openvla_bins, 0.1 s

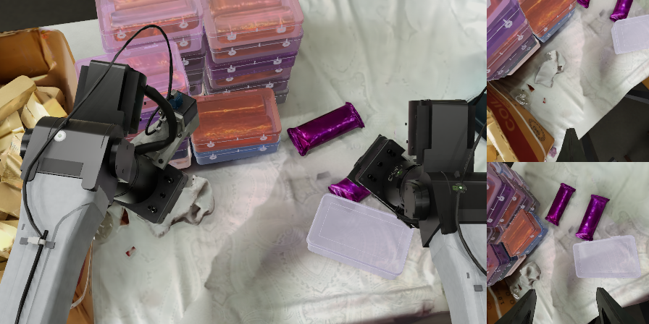R 183 21 810, -13 -7 99, 78 61 15, 61. L -105 36 766, 22 19 96, 85 45 -29, 0. Camera 929, 0 -54 -84

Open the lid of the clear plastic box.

128 137 138 131 125 154 166 148 128 140 127 138 143 0
